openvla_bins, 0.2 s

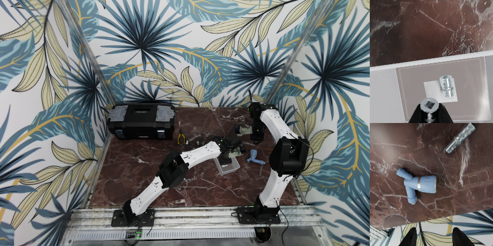R 407 100 877, 24 66 71, 33 -75 58, 38. L 232 207 897, 30 42 86, 14 87 -47, 16. Camera 896, 1 -61 -79

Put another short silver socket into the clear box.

128 128 128 128 128 128 107 129 130 132 128 128 125 3
